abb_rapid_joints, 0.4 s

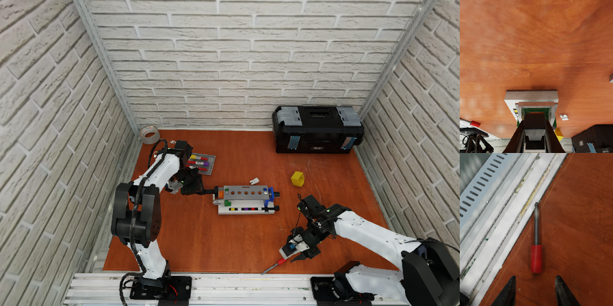R joints 30 71 33 -51 -36 -89, 97 -136 58, -29 52 -80, 87 48 0, 39. L joints -7 102 76 -59 24 -99, 326 193 95, 0 -41 -91, 100 1 0, 19. Camera -118 80 895, 62 0 -78, 0 -100 1
T_ROB_R: MoveAbsJ [29.7,70.6,33.2,-51.3,-36.1,-89.2], vmax, fine, tool0;
T_ROB_R: g_MoveTo 38.7;
T_ROB_L: MoveAbsJ [-7.3,101.9,75.7,-59.4,24.0,-98.8], vmax, fine, tool0;
T_ROB_L: g_MoveTo 19.3;

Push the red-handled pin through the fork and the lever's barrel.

T_ROB_R: MoveAbsJ [34.8,72.7,28.1,-39.8,-34.8,-82.1], vmax, fine, tool0;
T_ROB_R: g_MoveTo 37.6;
T_ROB_L: g_MoveTo 0.0;
